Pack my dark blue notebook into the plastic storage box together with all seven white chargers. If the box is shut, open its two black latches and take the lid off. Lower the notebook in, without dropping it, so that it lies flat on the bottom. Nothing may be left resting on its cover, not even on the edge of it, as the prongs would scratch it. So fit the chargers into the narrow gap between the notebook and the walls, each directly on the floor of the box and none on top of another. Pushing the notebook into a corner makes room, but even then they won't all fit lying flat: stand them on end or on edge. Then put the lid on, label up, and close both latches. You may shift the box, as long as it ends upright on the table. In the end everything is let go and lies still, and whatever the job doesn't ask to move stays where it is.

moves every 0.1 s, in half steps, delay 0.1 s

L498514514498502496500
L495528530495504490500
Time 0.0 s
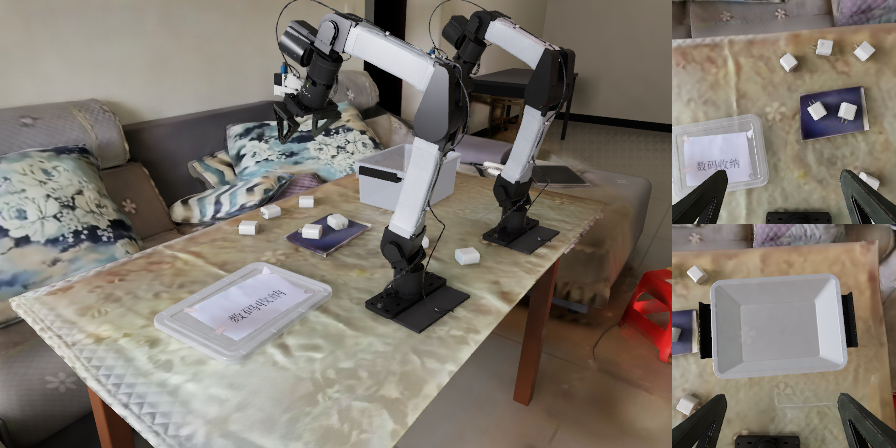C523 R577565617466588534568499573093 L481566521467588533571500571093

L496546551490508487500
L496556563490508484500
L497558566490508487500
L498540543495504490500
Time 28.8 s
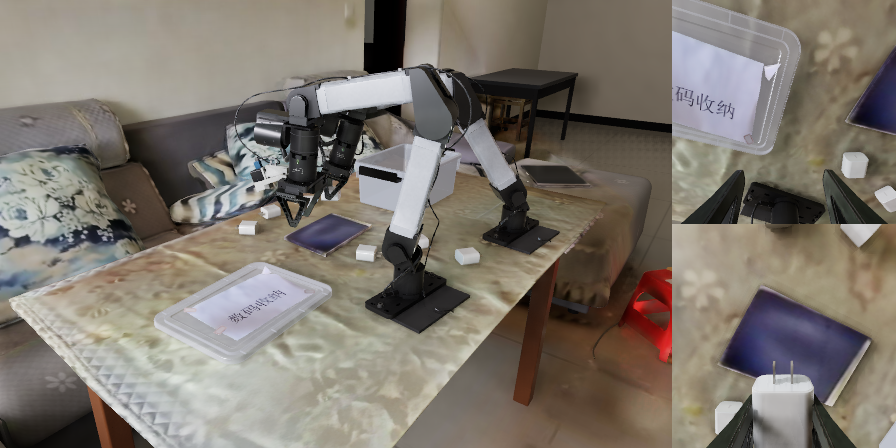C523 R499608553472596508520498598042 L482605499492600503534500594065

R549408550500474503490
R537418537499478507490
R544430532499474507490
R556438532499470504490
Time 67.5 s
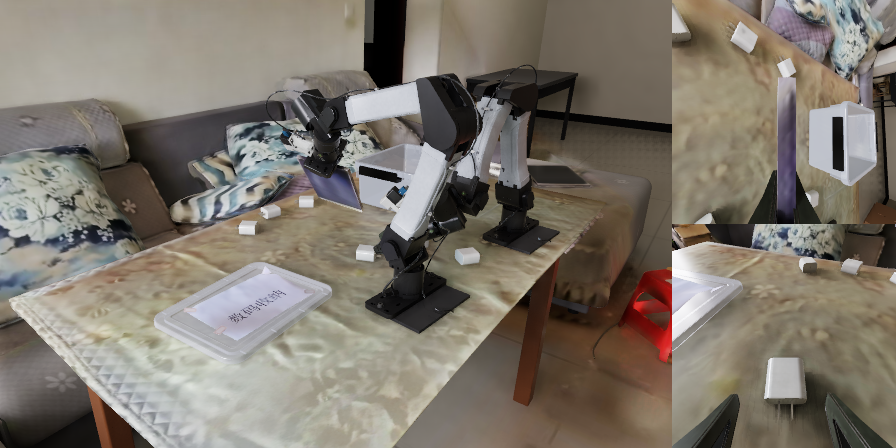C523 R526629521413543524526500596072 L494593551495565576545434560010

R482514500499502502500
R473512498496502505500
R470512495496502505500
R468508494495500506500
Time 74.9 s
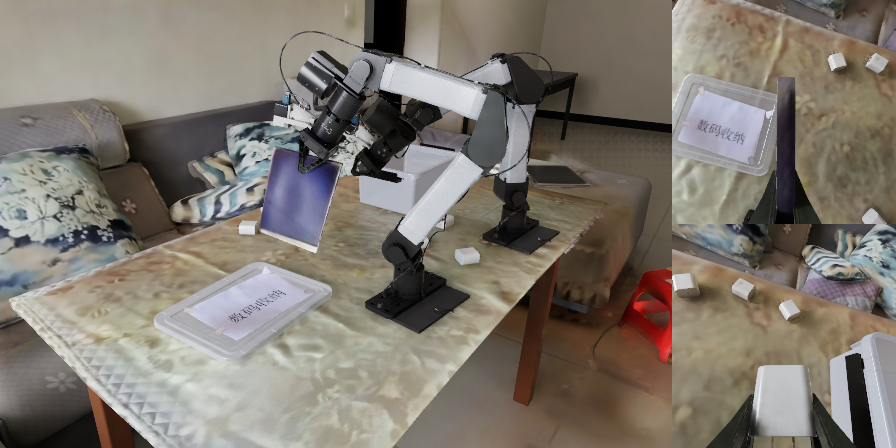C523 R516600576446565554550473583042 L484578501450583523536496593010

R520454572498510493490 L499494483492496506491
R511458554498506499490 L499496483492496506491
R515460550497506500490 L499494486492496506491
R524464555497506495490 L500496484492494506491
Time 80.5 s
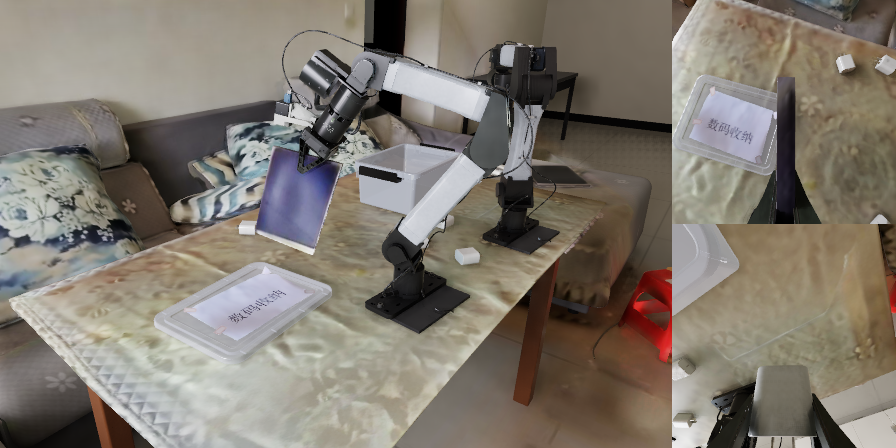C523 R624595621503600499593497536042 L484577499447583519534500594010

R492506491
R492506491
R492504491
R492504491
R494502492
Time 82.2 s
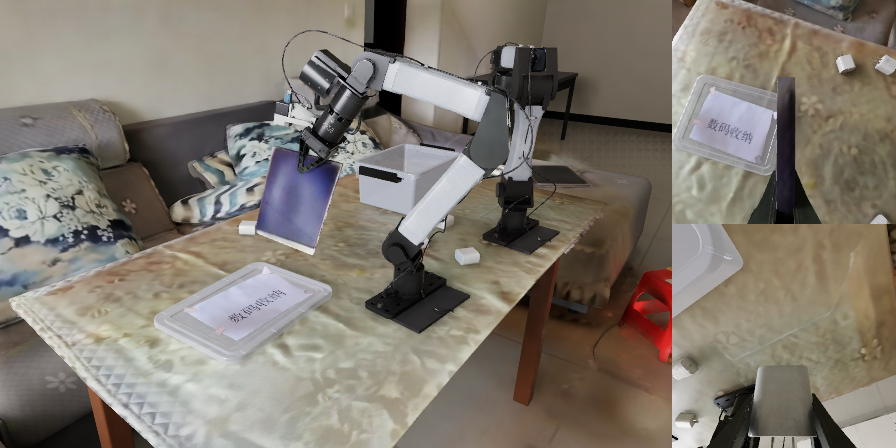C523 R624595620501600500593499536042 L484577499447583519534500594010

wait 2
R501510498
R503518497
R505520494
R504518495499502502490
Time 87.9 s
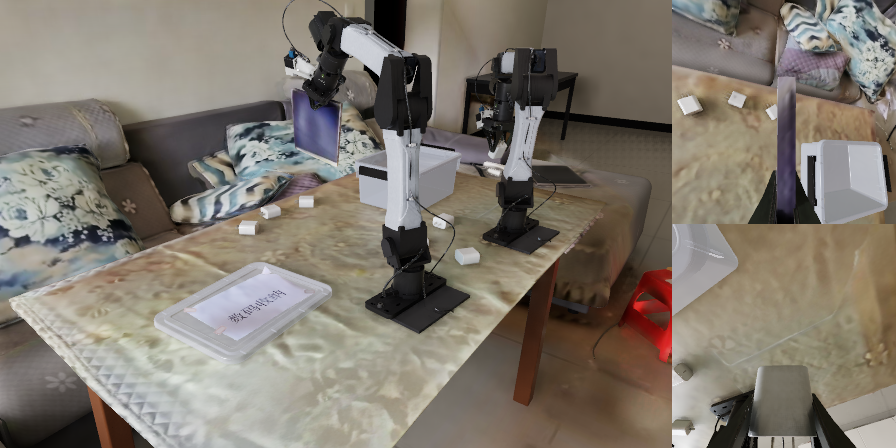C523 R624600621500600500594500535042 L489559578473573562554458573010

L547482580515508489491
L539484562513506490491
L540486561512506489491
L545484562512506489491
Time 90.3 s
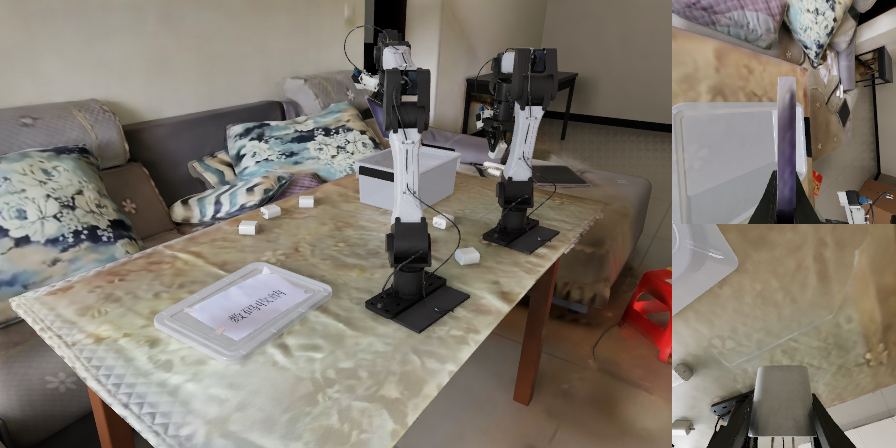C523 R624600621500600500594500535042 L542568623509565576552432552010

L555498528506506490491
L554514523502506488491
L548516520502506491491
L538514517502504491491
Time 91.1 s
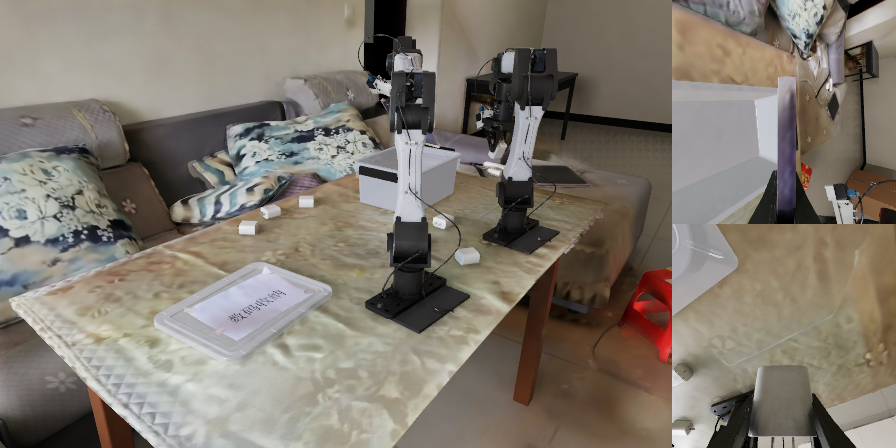C523 R624600621500600500594500535042 L553570627515561578549427548010

L516522506497504495491
L512506505498502496491
L513490503504502495491
L512488505
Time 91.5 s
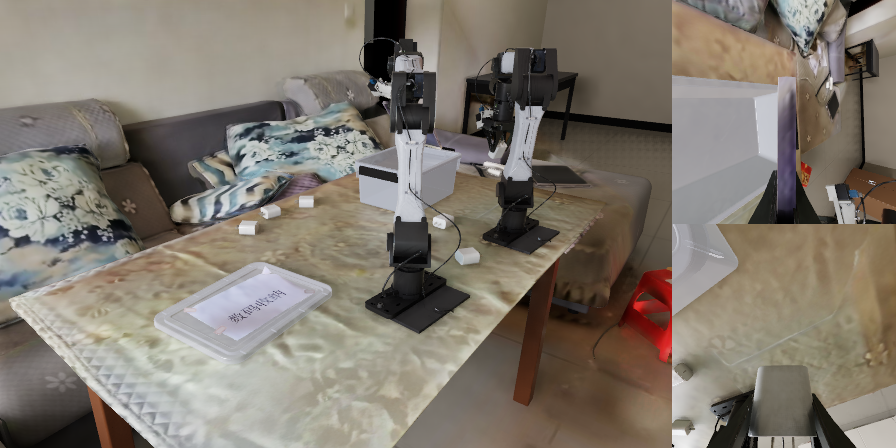C523 R624600621500600500594500535042 L554571628515561577549427548010

L510490503
L510494501
L512492502
L512494502
L512492502
L512494502
L512492502
L512494502
L510492501
L512492502
L512494502
L510492501
L511500499
L511506499
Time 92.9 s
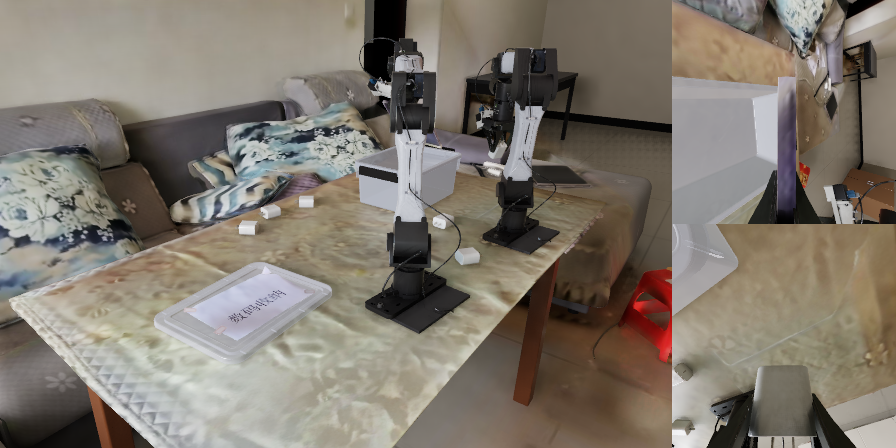C523 R624600621500600500594500535042 L554571628516560578548426547010

L510534498
L511550496
L509556492504504498491
L509546489505504497491
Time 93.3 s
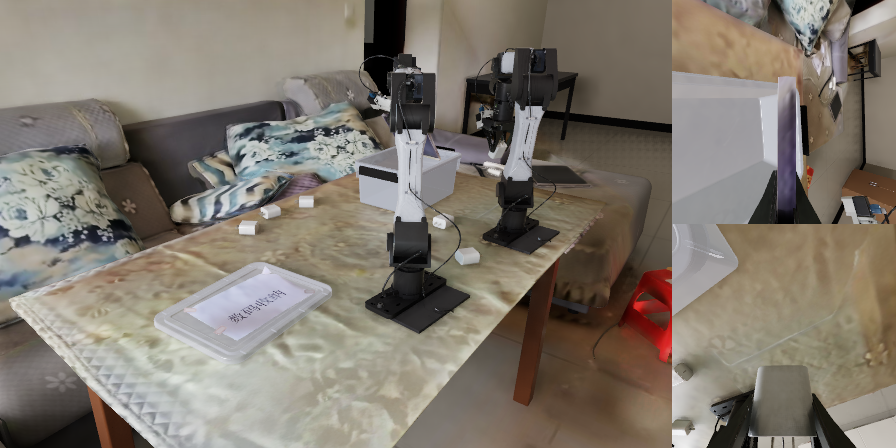C523 R624600621500600500594500535042 L554586630515563577548428549010

L509532489508504497491
L509526489510504498491
L509500489510504498491
L508506491507504498491
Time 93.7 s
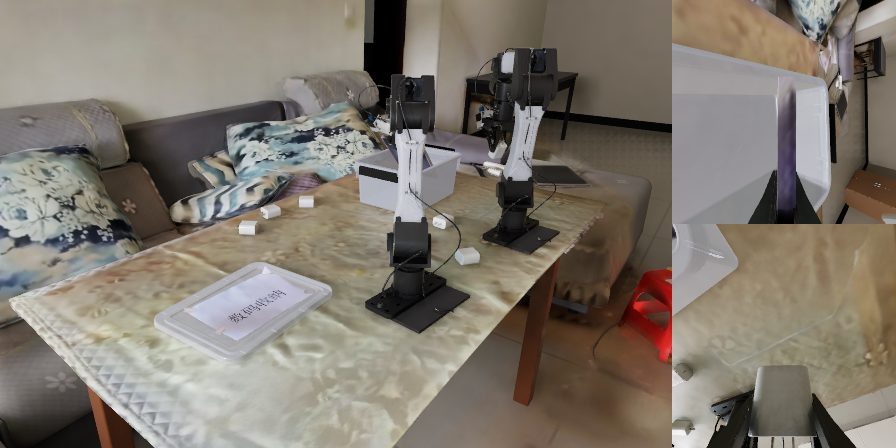C523 R624600621500600500594500535042 L554601629516563576548428550010

L508510497508504497491
L510504498507504498491
L508506497504504498491
L509506502505504497491
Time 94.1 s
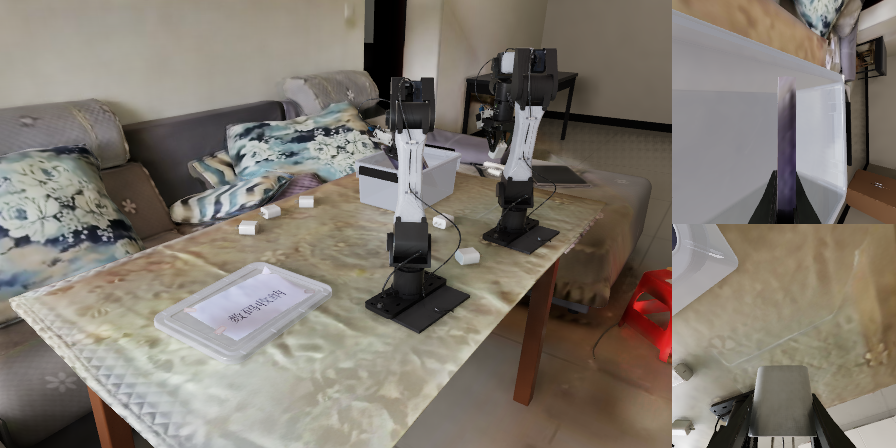C523 R624600621500600500594500535042 L554605629516562577548427549010

L509510505504504498491
L507518504
L507512514503504497491
L507508519504504498491
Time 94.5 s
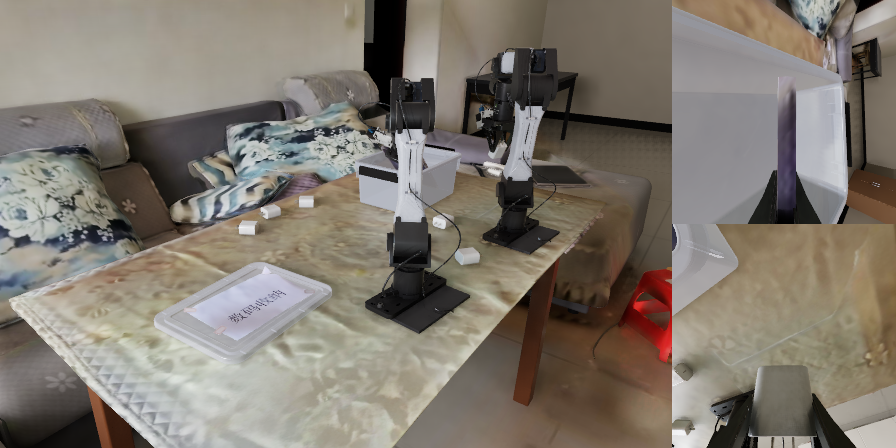C523 R624600621500600500594500535042 L554606630516559579548426546010

L506508518
L506504521
L505494525
L505494528
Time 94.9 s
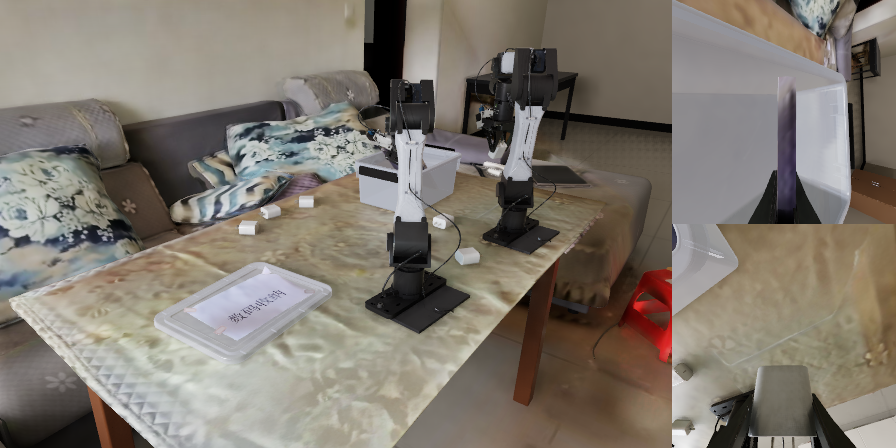C523 R624600621500600500594500535042 L554608631516559579548425546010

L505492525
L503492521
L503492518
L503492515
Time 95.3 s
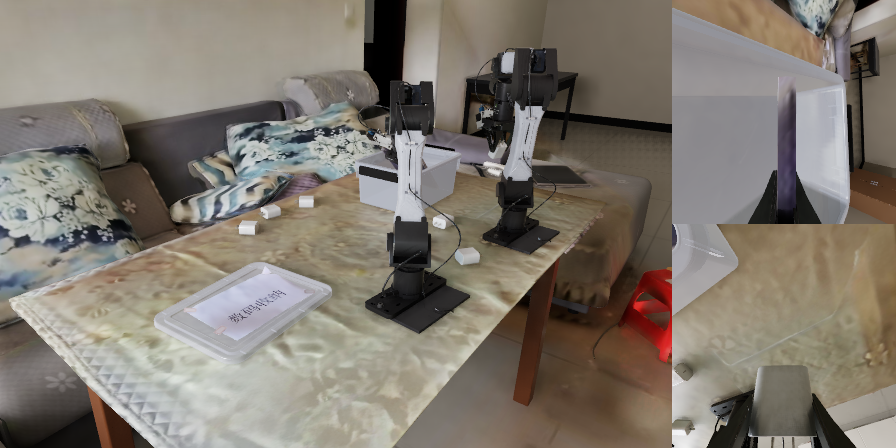C523 R624600621500600500594500535042 L555608633517559579548425546010

L502498513500502500491
L503502508
L503504508
L503506508
L503506508
L502506507
L501506508
L501506508
L503506508
L503506508
L503506508
L501506508
L501506508
L502504507
L503504508
L503506508
L502508504496502502514
L501510498492502506512
L499522492483502517540
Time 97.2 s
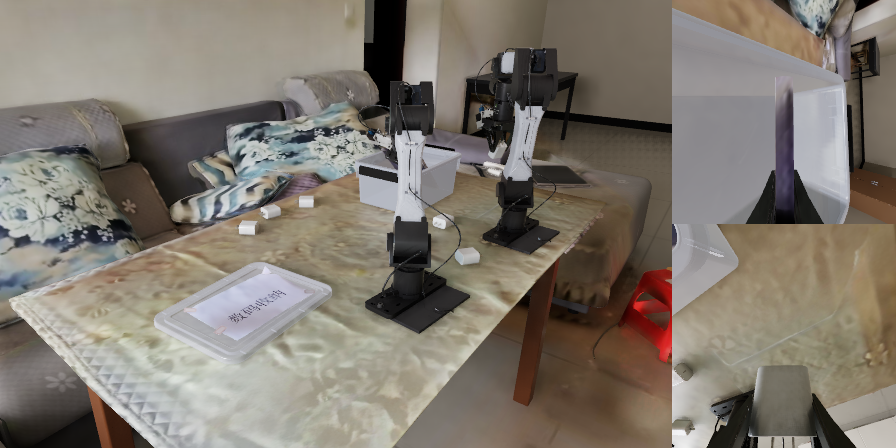C523 R624600621500600500594500535042 L555608632517561578548426547021

L496532489475502526540
L496542489471502533540
L498548490472502536531
L495556488474502536518
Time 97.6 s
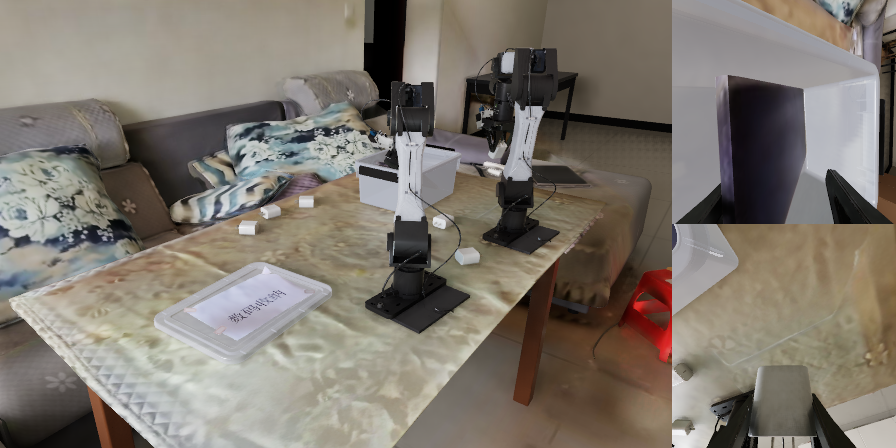C523 R624600621500600500594500535042 L554613629510575566556441558082

L488562487476502535505
L486568488477502533500
L487570491477502530500
L490570494478502529500
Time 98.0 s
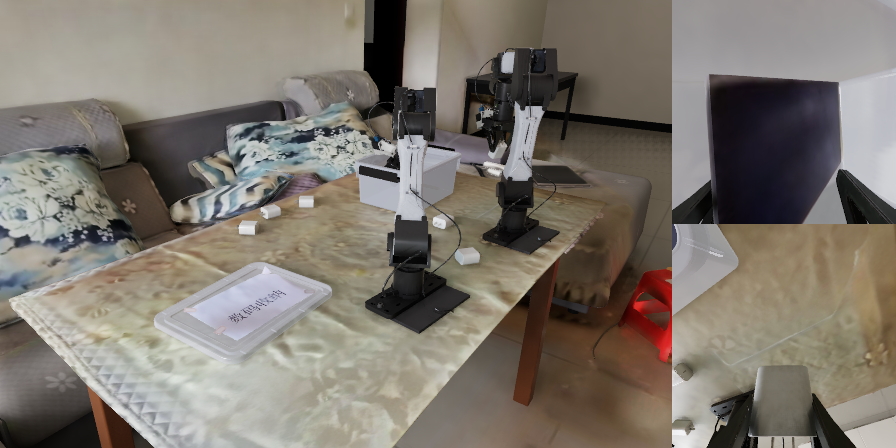C523 R624600621500600500594500535042 L552623626499583555563458565087

L493562496481502526500
L496548499486504522500
L497538500489504519500
L499532502490502518500
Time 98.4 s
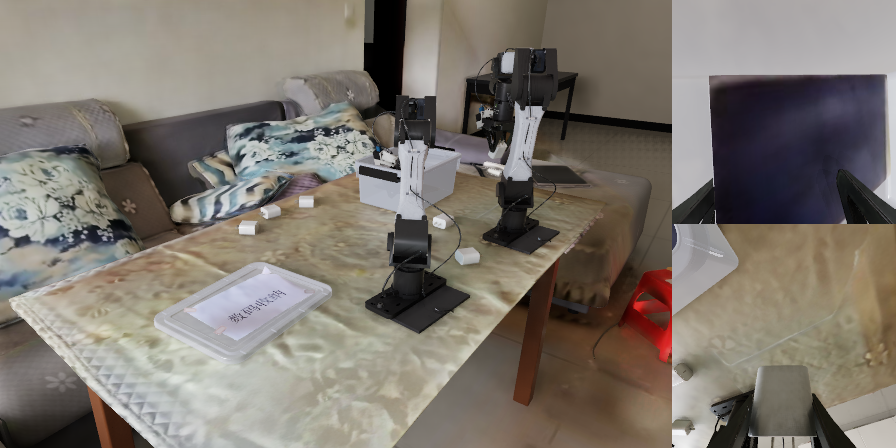C523 R624600621500600500594500535042 L551632625491588548567470568087

L500528500491502516500
L497522495491502513500
L492516491491504513500
L491510489491504513500
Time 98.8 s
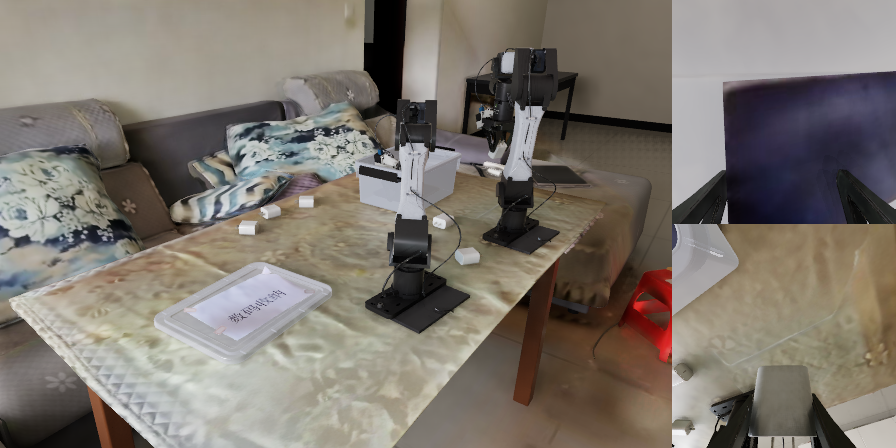C523 R624600621500600500594500535042 L551634624487589545568475569087

L489510488490504512500
L489512485490502512500
L491514489491502511500
L491514489491502511500
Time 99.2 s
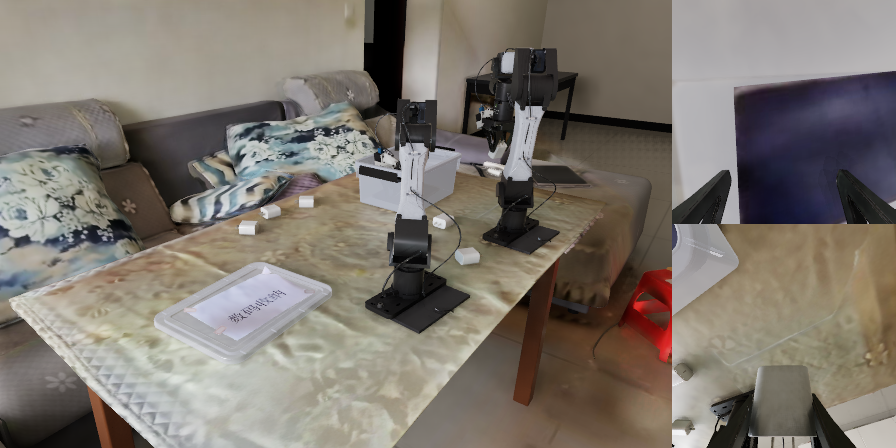C523 R624600621500600500594500535042 L550634623485589543569478569087

L492514491492502509500
L494516492492500509500
L494518492492500509500
L495518493494500508500
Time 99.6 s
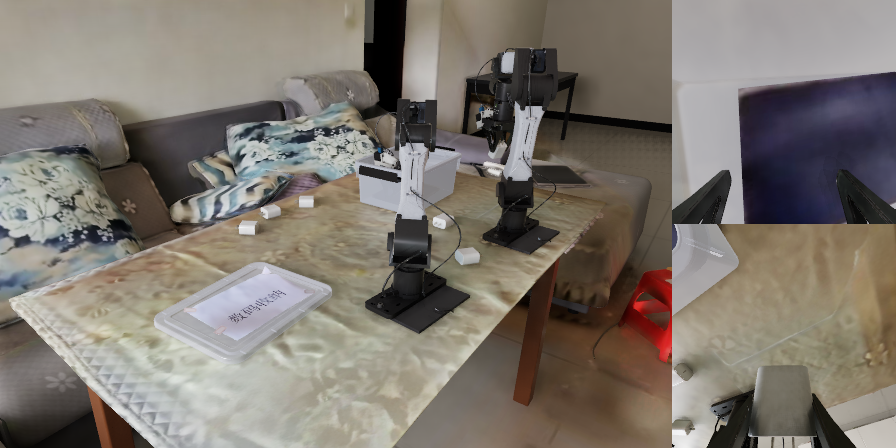C523 R624600621500600500594500535042 L549633623484589543570480569087

L497520492492502506500
L498522490492502506500
L498522490492502506500
L498522490492502506500
L498522490492502506500
L498522490492502506500
L497522492492500506500
L498516496495500503500
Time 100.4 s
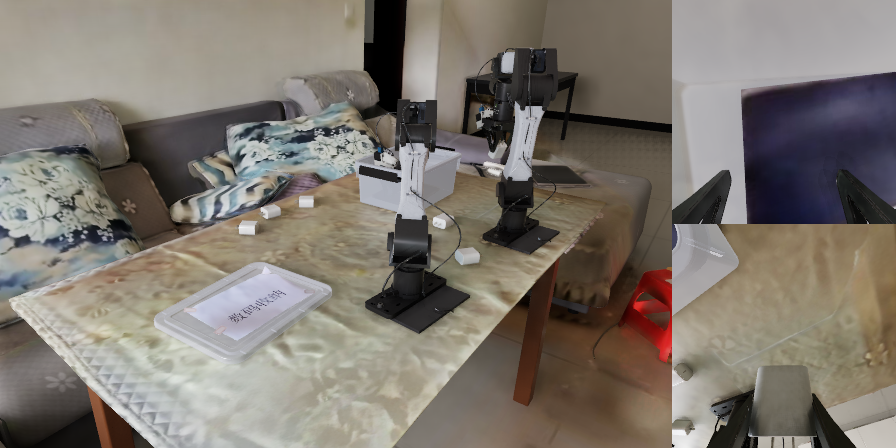C523 R624600621500600500594500535042 L549635622482590541570483569087

L498506499
hold
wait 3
L499494502
L499488502
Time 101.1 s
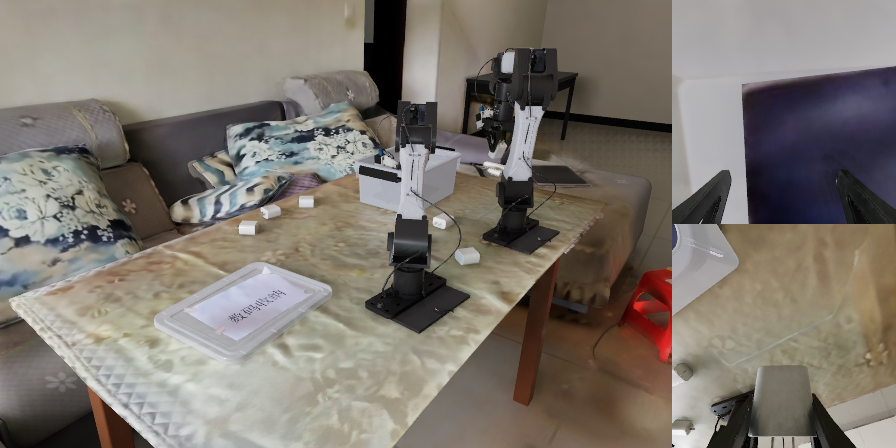C523 R624600621500600500594500535042 L549636622482590540571484569087

L499480502
L499474502
L502466504502500501491
L506462508503500500491
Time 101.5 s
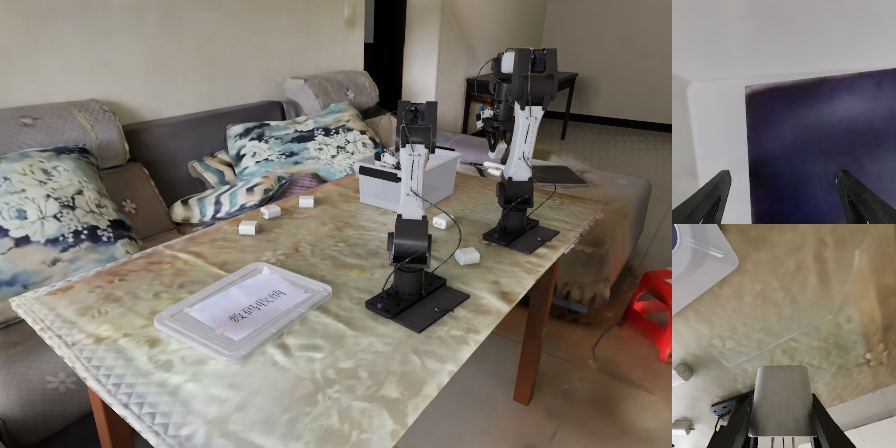C523 R624600621500600500594500535042 L549632622481590539571485569083

L513448516503500500487
L518442518503500500491
L518420518511500496500
L514400515518500494500
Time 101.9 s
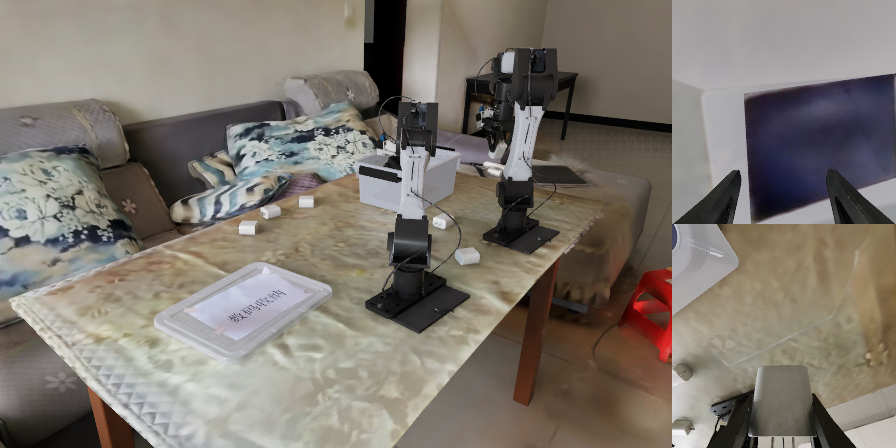C523 R624600621500600500594500535042 L551622624482590541571484568071

L509390508522498493500
L507380501528498492500
L507374498529498491500
L508366497532498490500
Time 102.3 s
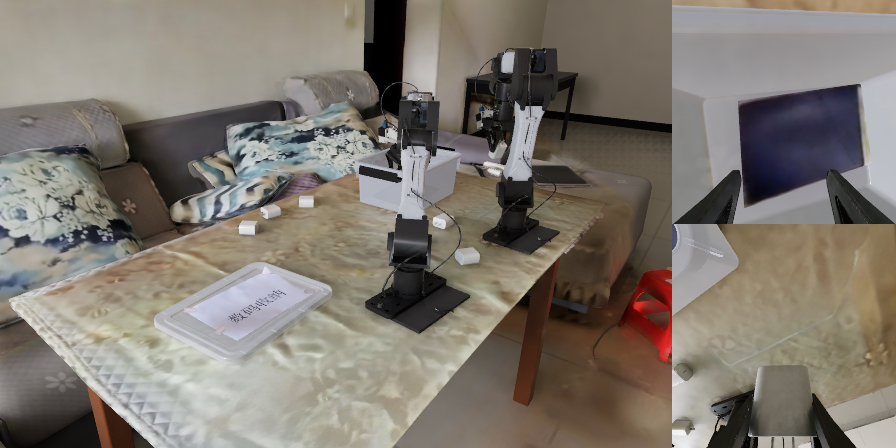C523 R624600621500600500594500535042 L551611626483586548571477566071

L507400498525498490500
L507442498515498492500
L505474494505498494500
L505484494502498494500
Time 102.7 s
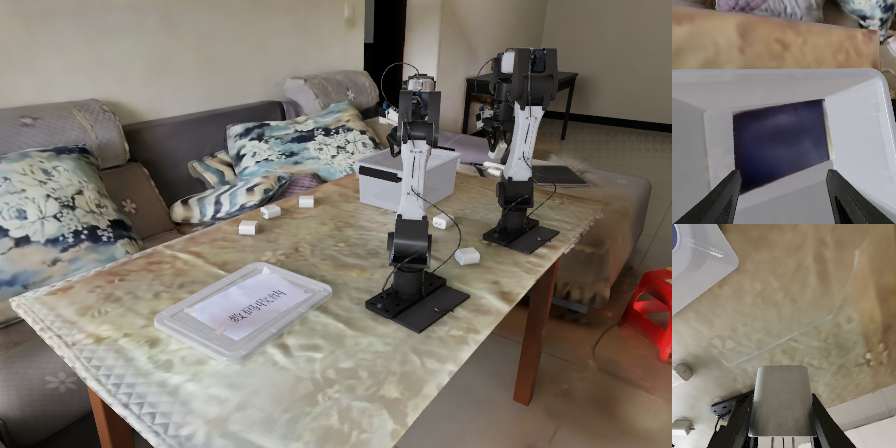C523 R624600621500600500594500535042 L552600627484581556571470564071

L505482494502500494500
L507482495504500495500
L507482495504500495500
L507482495504498495500
L507482495504498495500
L507482495504498495500
L504482495504500495500
L504482495504498495500
L504482495504500495500
L504482495504500495500
L504484495
L505468494504504495500
L509452492503510497500
L516440482502524501500
L521436478503538503500
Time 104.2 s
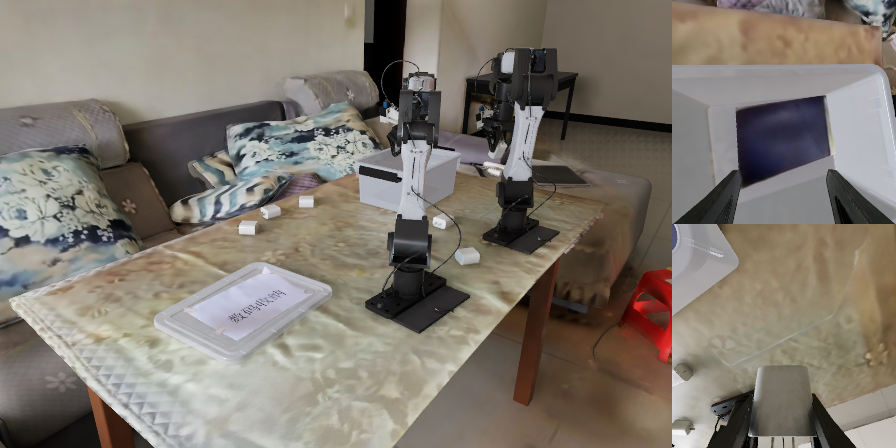C523 R624600621500600500594500535042 L552596626486582556572470562071

L526462464496548507500
L527464452496554507500
R499492504 L527466447499556507500
R498486509503498500490 L527470447502558507500
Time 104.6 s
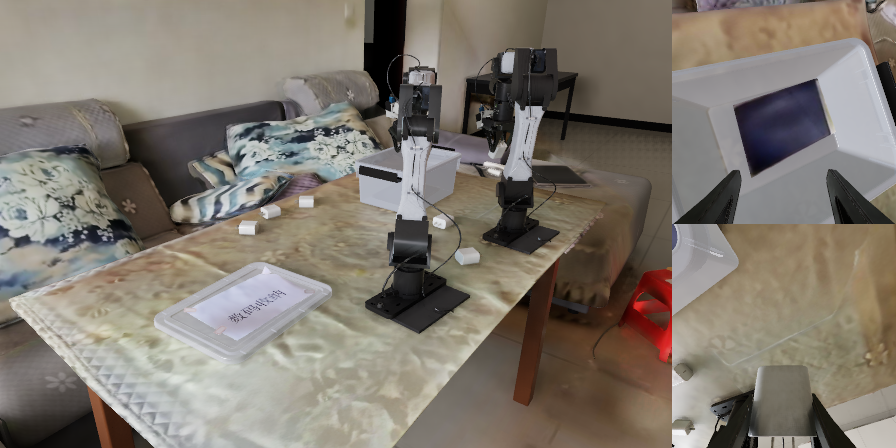C523 R624600621500600500594500535042 L556595620495584554586476545071

R479468524501490496490 L527482444501558508500
R461454533497482492490 L525490443502558507500
R464464533498484490490 L521490457503546505500
R457476535500484487490 L519490459505540504500
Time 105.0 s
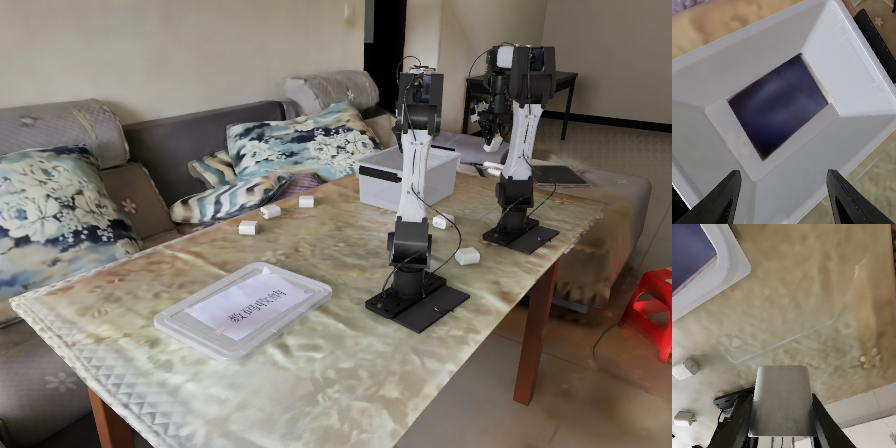C523 R619594625501600499590500543042 L559596612505585553596480522071

R449480532500482484490 L518490457506538502500
R435478539501476483490 L516494451506540502500
R430488535503476481490 L517494449506540502500
R430496532506478481490 L517496449506540502500
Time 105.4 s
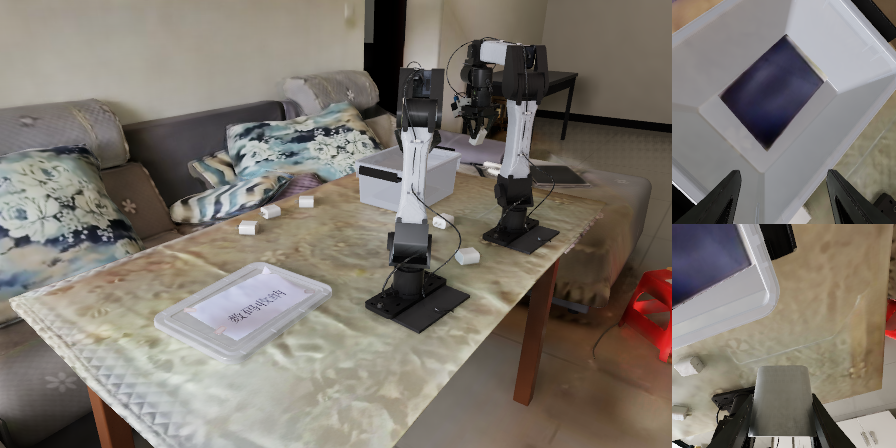C523 R608591630507600499583495556042 L561598606511585552599484505071

R430500527508478481490 L517498449509540502500
R455500519506486484490 L514494462507532501500
R454508516506488484490 L512496458507532501500
R447516516504486483490 L513500454508534499500
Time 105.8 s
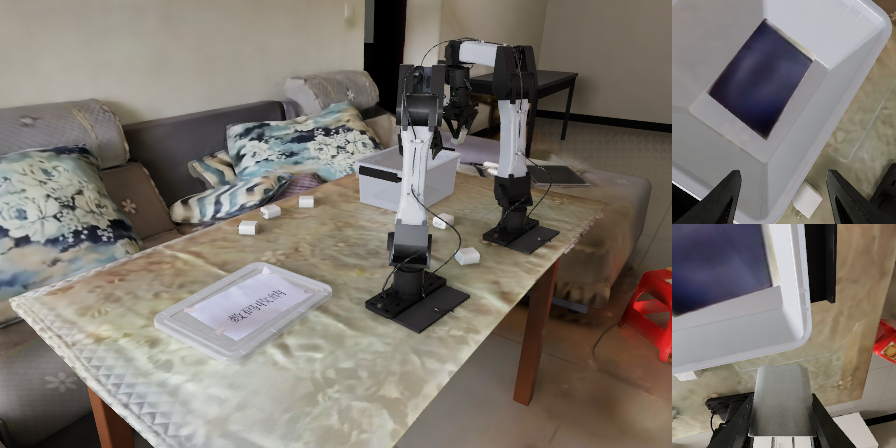C523 R597592633513599502575489565042 L563600600517584551598486489071

R430524514501480480490 L514506444508536499500
R451518511503488484490 L511498459507528498500
R470536511497492482490 L513504451510534501500
R481552510491494479490 L514516438513542500500
